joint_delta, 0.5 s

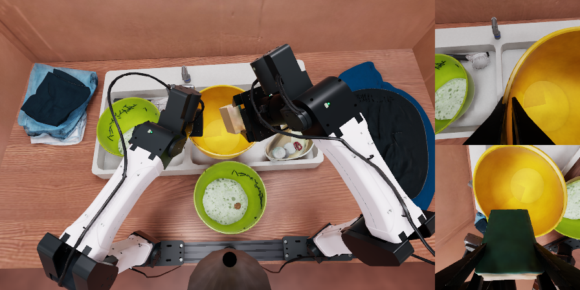R joints 35 92 114 -78 -12 102, 284 -21 359, 34 47 -81, -81 -29 -51, 55. L joints -28 80 72 -43 -16 -18, 351 114 257, 67 -4 -74, -7 -100 -1, 6. Camera 3 19 887, 38 2 -93, -3 -100 -4

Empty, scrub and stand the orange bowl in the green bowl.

R504502502502512503460 L505483499497505482494
